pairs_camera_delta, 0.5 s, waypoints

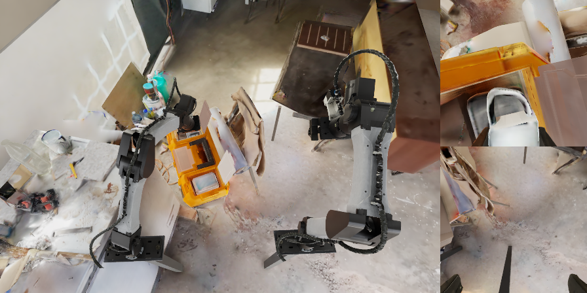R 336 -45 742, 2 10 100, 100 -4 -1, 93. L -126 -92 1104, 15 8 98, 98 -15 -14, 42. Camera 926, -3 -53 -85

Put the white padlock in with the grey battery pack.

R: position x=+0 y=+0 z=+0 rotation rx=+0.0 ry=-0.1 rz=+0.0 | L: position x=-1 y=+18 z=+20 rotation rx=-2.3 ry=-0.8 rz=+0.5 grip=-42
